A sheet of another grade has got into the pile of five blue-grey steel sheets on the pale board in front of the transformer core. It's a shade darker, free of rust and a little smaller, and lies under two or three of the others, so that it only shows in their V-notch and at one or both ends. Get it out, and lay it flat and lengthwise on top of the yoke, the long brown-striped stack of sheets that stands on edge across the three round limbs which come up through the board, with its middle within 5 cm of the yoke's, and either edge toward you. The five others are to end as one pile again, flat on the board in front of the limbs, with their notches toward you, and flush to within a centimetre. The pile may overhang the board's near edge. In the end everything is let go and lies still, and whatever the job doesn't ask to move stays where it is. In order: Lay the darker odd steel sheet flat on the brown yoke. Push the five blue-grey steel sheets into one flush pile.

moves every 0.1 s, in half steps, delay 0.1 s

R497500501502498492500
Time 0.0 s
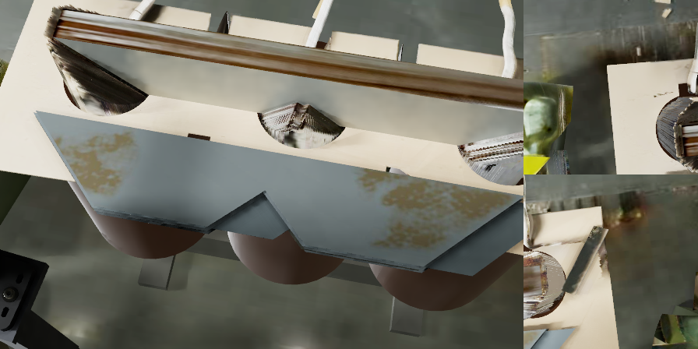C567 R597600318515587547596499471093 L427602370513589545596500473093

R494502503503496483500
R460508505506486476500
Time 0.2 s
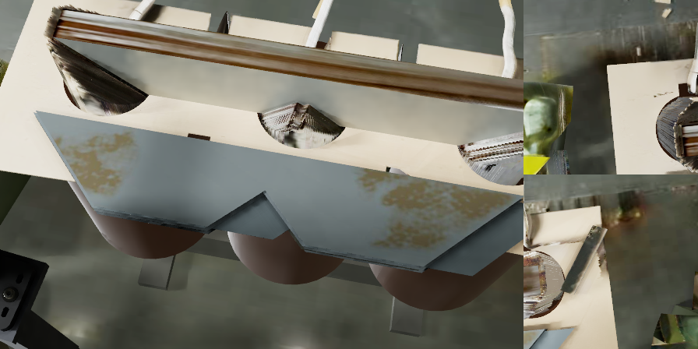C567 R597601318516587546596497471093 L427602370513589545596500473093

R427506508512474470500
R394512501518460467494
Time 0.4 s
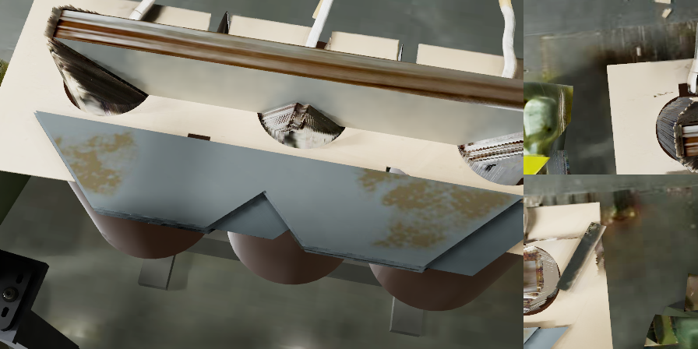C567 R587604318517586549598490484092 L427602370513589545596500473093

R383518497522454464494
R383526492527452464493
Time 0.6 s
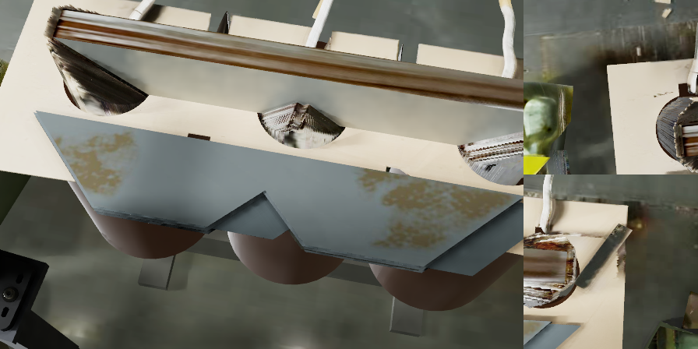C567 R575608317515582555598482501087 L427602370513589545596500473093

R388526495530452466500
R400526495534456471493
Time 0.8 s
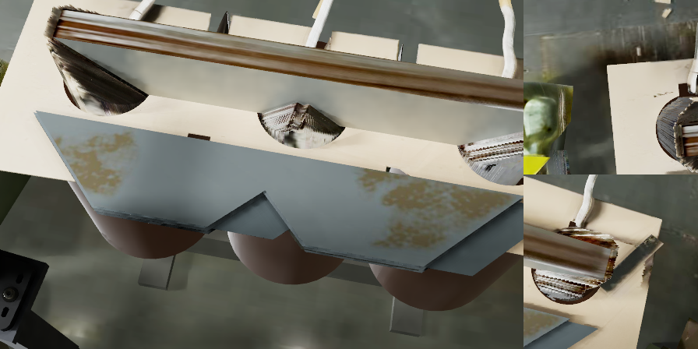C567 R567611315512580559596475514085 L427602370513589545596500473093

R402522496539458476494
R404524492541460479493
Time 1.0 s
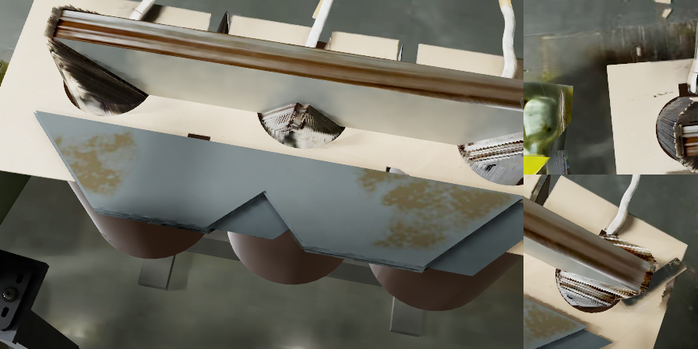C567 R555617312505574567588465532078 L427602370513589545596500473093

R400524490544462483500
R398530487543464485493
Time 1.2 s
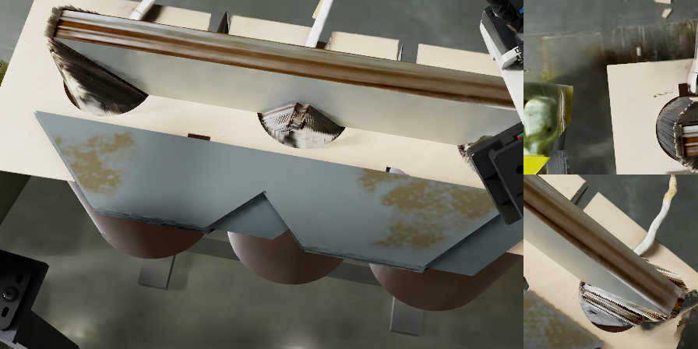C567 R548620310499570571581459541076 L427602370513589545596500473093

R397532484543466488495
R389542477542466482494
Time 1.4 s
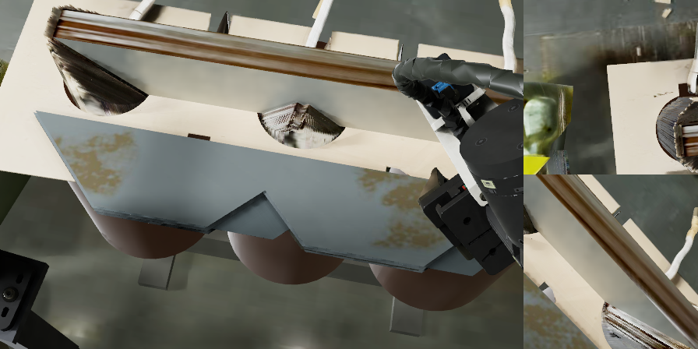C567 R538625307491564576572451550071 L427602370513589545596500473093

R382554474541468475500
R380562468542472466493
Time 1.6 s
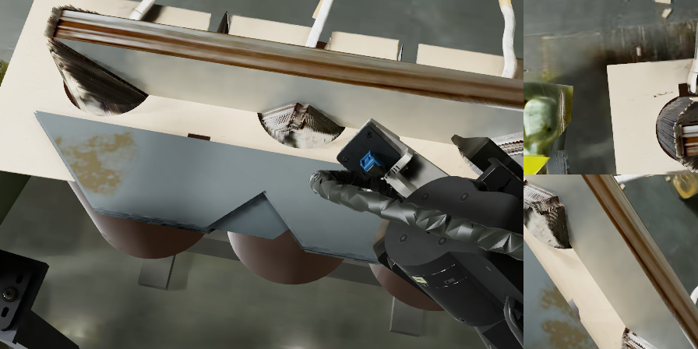C567 R528632303485560579559441556068 L427602370513589545596500473093

R385568464542476461495
R404556467542482466495
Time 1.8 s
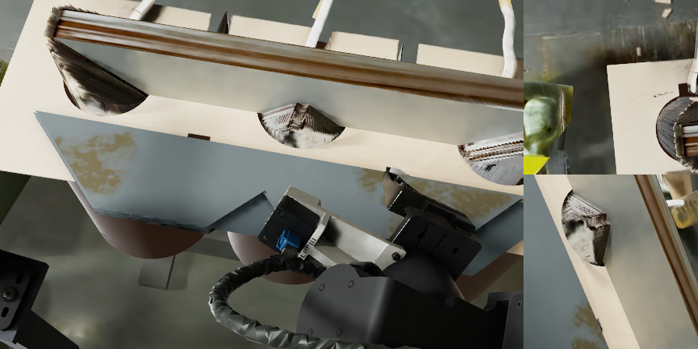C567 R518641299485557581540429557063 L427602370513589545596500473093

R418544471538486473500
R436524479534490484500
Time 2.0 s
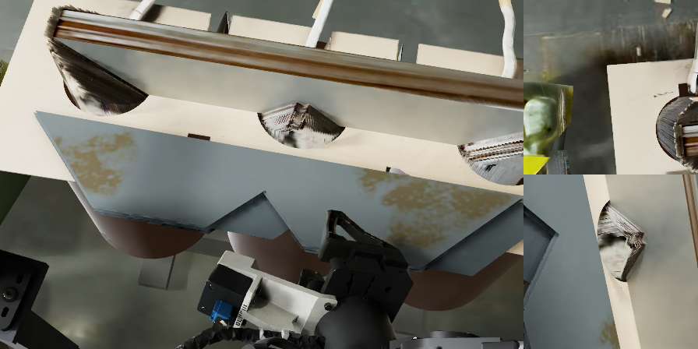C567 R511648295486552584526420554061 L427602370513589545596500473093

R448518483529492489500
R460502489523496496500
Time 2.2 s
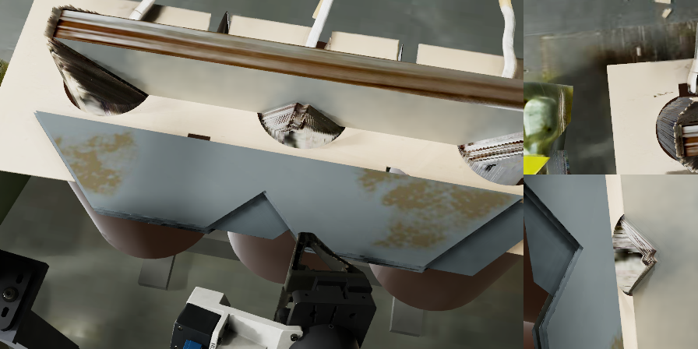C567 R507653293486548587516415549061 L427602370513589545596500473093

R469494494518500501500
R489496496506500497500
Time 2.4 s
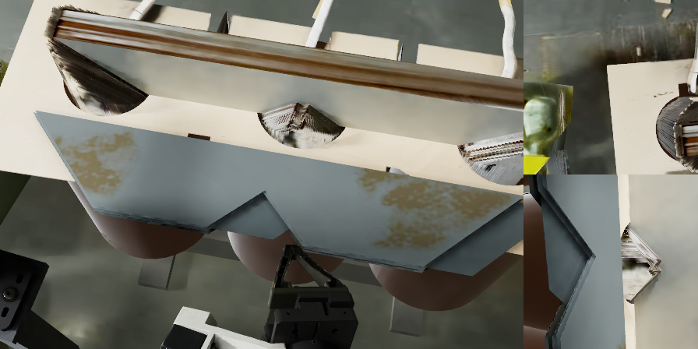C567 R506654292486546588514413548061 L427602370513589545596500473093

R506506494495498488500
R510504494495498488500
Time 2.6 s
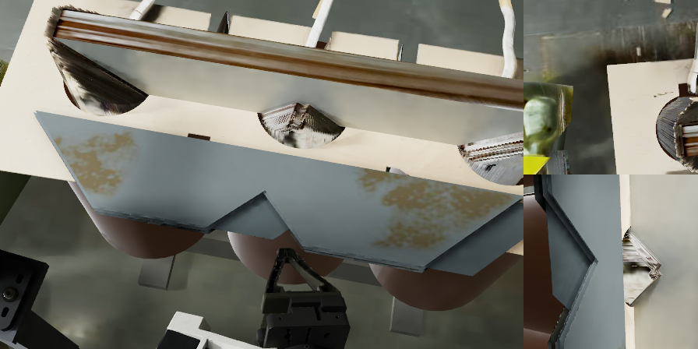C567 R505655292487547587512413548061 L427602370513589545596500473093

R509502496496498491500
R504496497498498495500
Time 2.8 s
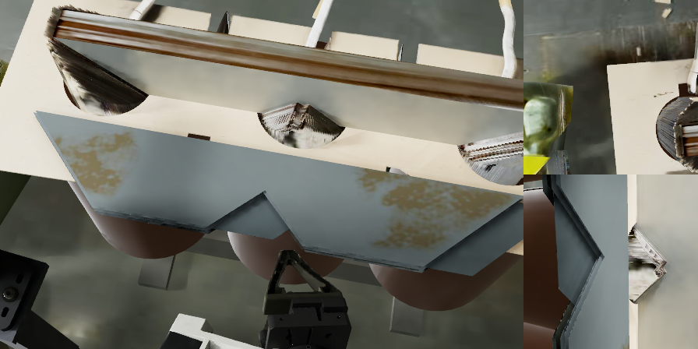C567 R506656292487548587511414549061 L427602370513589545596500473093

R504494497
R503494499
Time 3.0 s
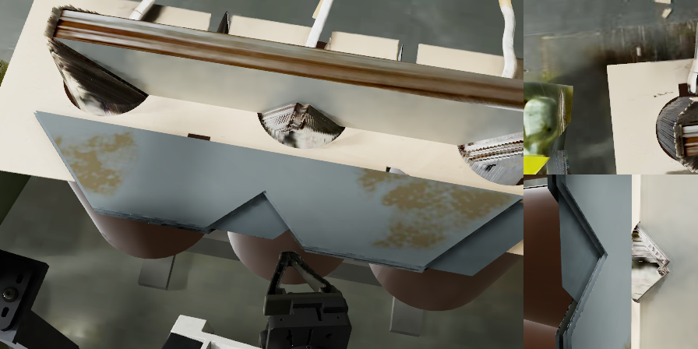C567 R506656291487549587510414550061 L427602370513589545596500473093

R503492499
R503492499
R503492499
R503492499
R503492499
R503492499
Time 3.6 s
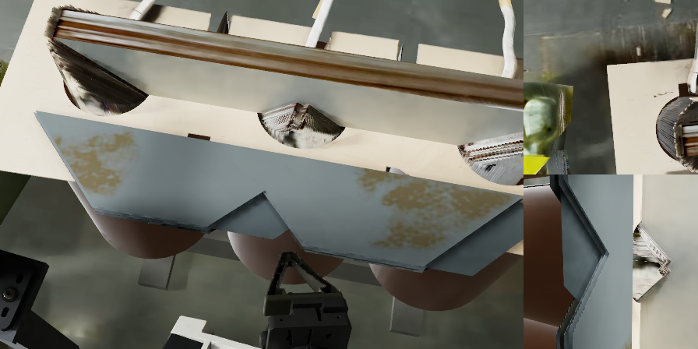C567 R506656291488549586509414550061 L427602370513589545596500473093

R500492500
R498494499
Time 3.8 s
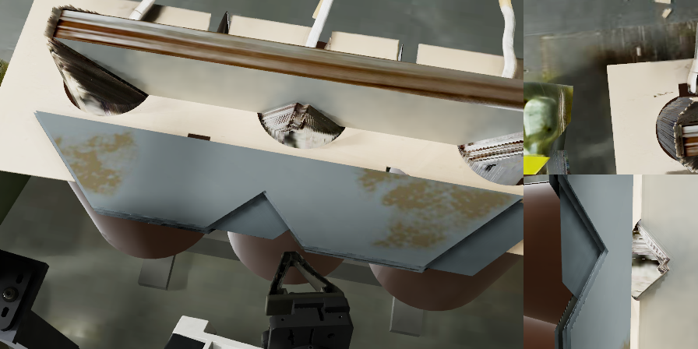C567 R507656291488549586509414550061 L427602370513589545596500473093

R498496499
R498496499
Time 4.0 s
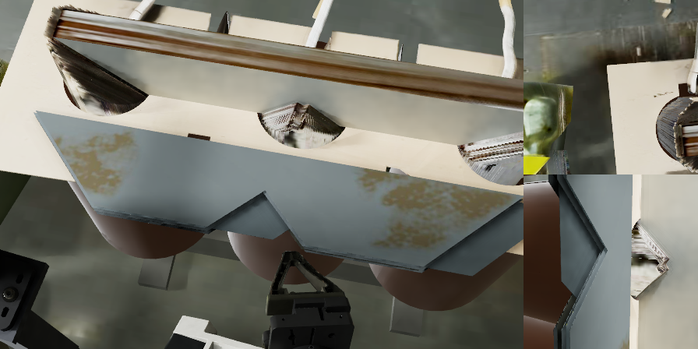C567 R507656291488549586508414550061 L427602370513589545596500473093

R498496499
R498496499
R498496499
R497496498
R497496501
R497496501
R497496501
R497496501
R497496501
R497496501
R488504505500500504500
R479514509500500509500
R472532517495498509500
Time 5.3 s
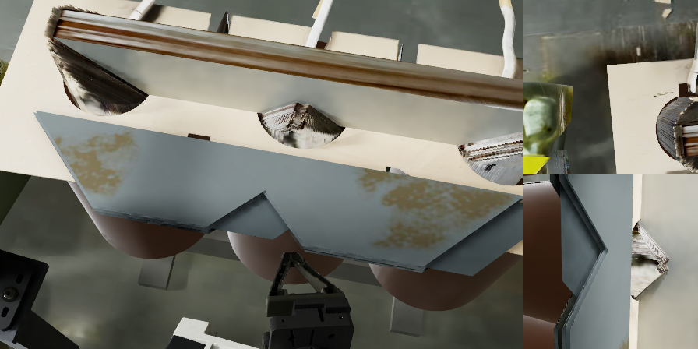C567 R506655291486548586509414550061 L427602370513589545596500473093

R473552524492496507500
R477572538490496501500
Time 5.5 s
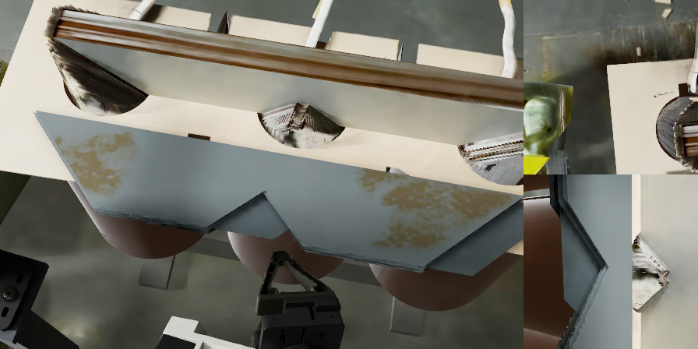C567 R503659294485549586511415551061 L427602370513589545596500473093

R475582545490494501500
R468576553494492503500
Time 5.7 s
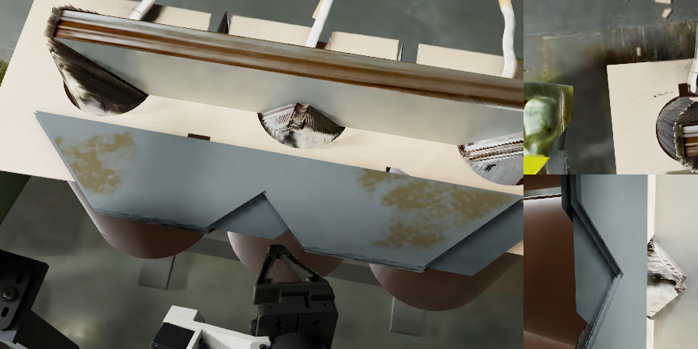C567 R503663296486551585510416553061 L427602370513589545596500473093

R465568559499492506500
R463554559501490510500
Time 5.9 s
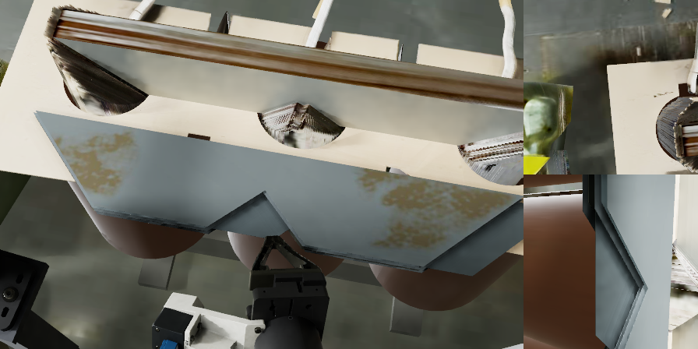C567 R502669301487552584509416554061 L427602370513589545596500473093

R465544559503490511500
R468530553503492511500
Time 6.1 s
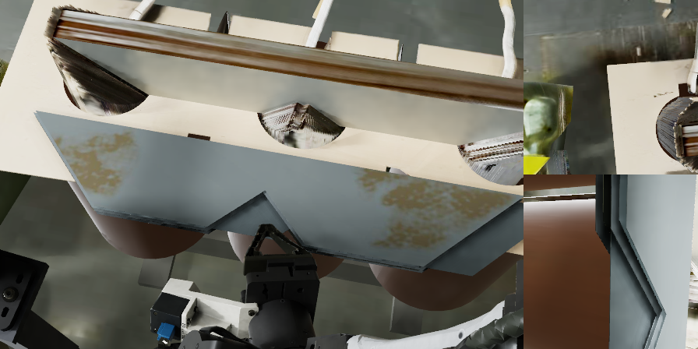C567 R501673306486552584509416554061 L427602370513589545596500473093

R468522549503492511500
R472516537501492510500
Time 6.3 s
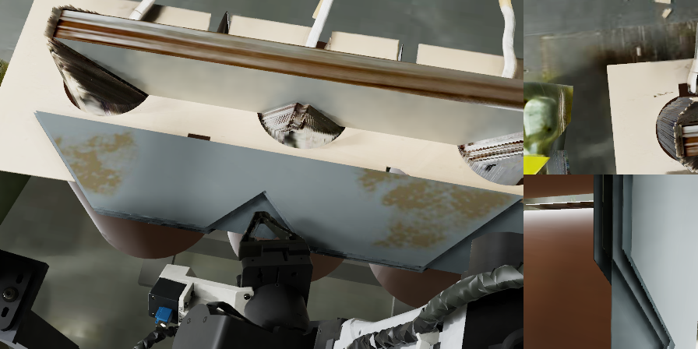C567 R499675309485551584509416553061 L427602370513589545596500473093

R475510529501494510500
R480506519502494508485
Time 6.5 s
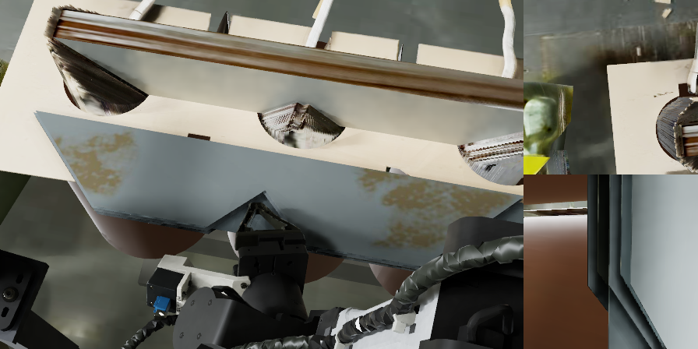C567 R498676312483551584509416553061 L427602370513589545596500473093

R484504512501496507485
R488504509501498507492
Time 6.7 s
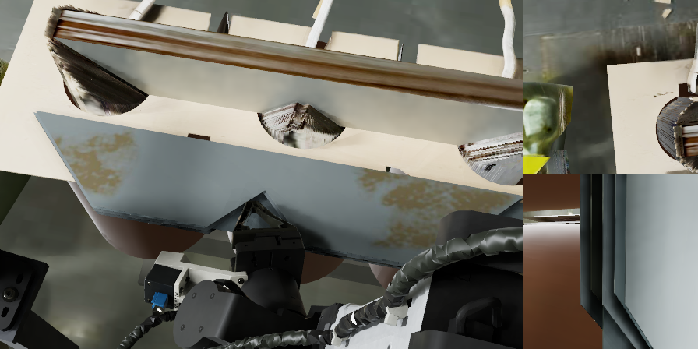C567 R497676312482550584509415552047 L427602370513589545596500473093

R492506507
R493506508
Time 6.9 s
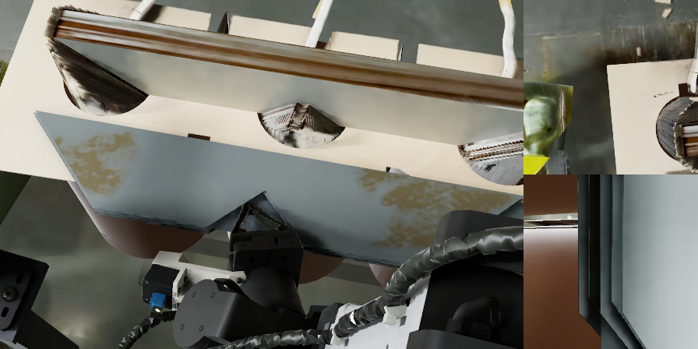C567 R497676312481550585510415552046 L427602370513589545596500473093

R494506506
R498502508499500502485
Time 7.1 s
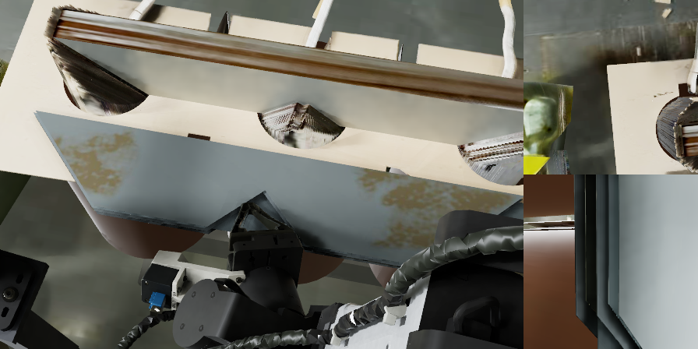C567 R497676312481550585510415552046 L427602370513589545596500473093

R500496509497500501485
R512498502495502493479
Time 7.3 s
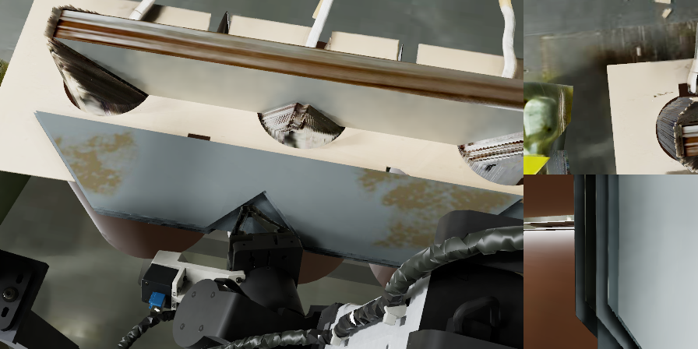C567 R497676312482551584509415553029 L427602370513589545596500473093

R523498495494504483487
R521486496494504485483
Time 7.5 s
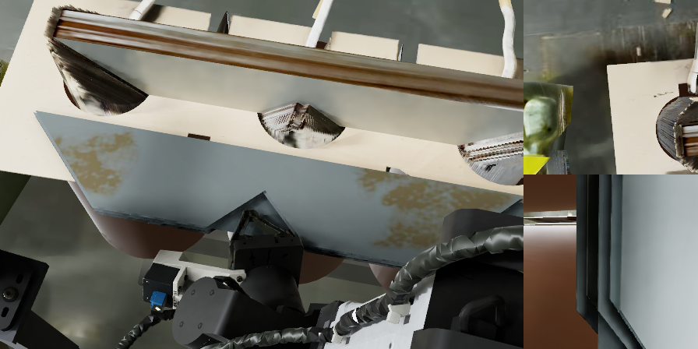C567 R499675312484553583505416554017 L427602370513589545596500473093

R514476499495504493490
R510468508497502496486
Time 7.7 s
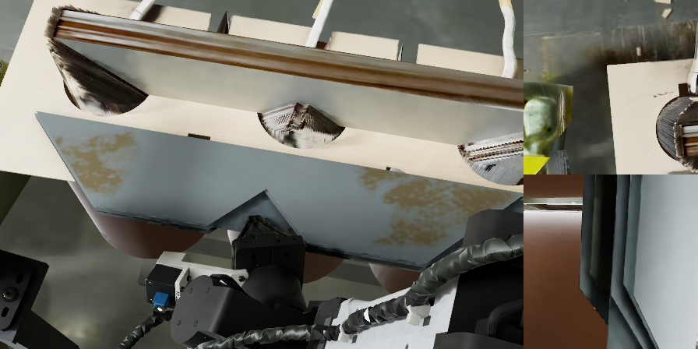C567 R499673312486554583504416555009 L427602370513589545596500473093

R508466511499500497489
R506474510487500502492
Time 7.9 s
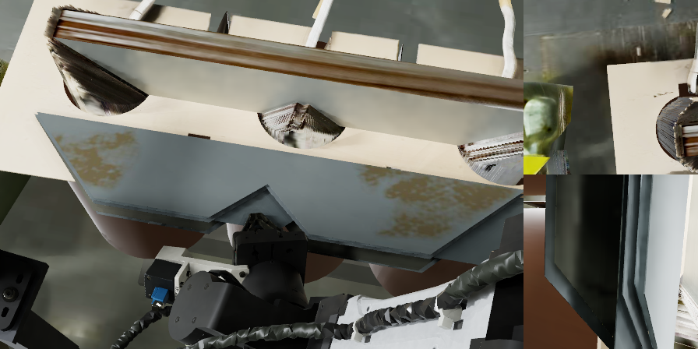C567 R499669313486551585508415552005 L427602370513589545596500473093

R508490507474498502500
R510496508483500502500
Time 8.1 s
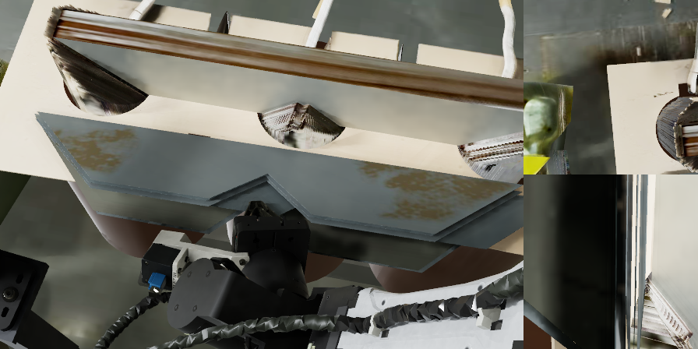C567 R500665314486552584509416554003 L427602370513589545596500473093

R509498509496504500500
R507508504
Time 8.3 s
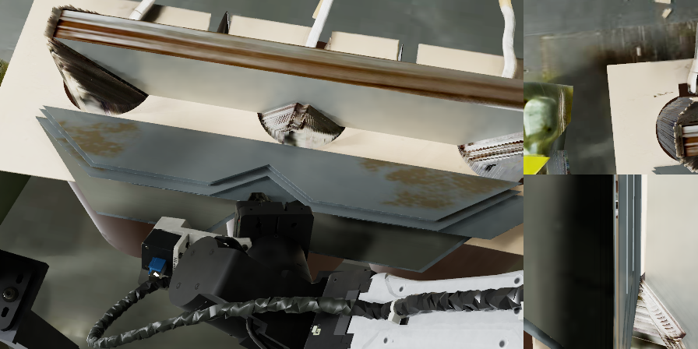C567 R500664315486554583510418556002 L427602370513589545596500473093

R505510503
R507510504
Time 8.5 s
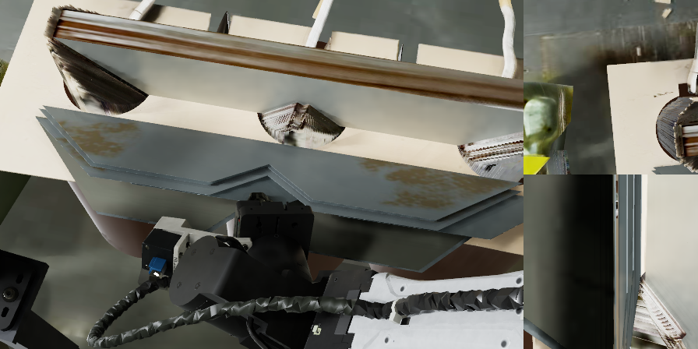C567 R500664315486554583511418556002 L427602370513589545596500473093

R507510504
R506510506
R507510504
R505510503
R505510503
R507510504
R506510506
R506510506
R507510504
R507510504
R505510503
R507510504
R507508504
R506510506
R507510504
R507510504
R507510504
R507510504
R507510504
R505510503
R505508503
R505508503
R516500493504506493499
R526492482507512488499
R521488459507512488499
R511482440506508490499
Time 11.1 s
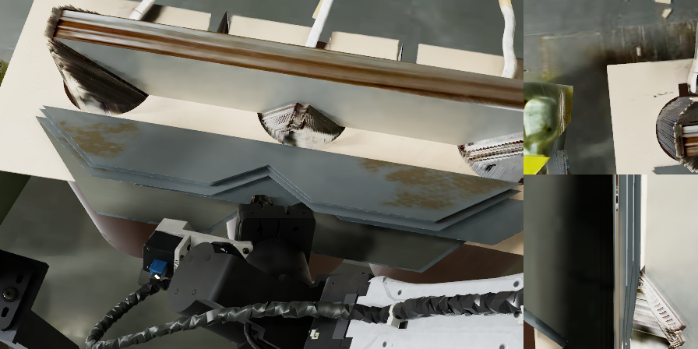C567 R501664313489553584510417554002 L427602370513589545596500473093

R504482427504504493499
R500482425503504495499
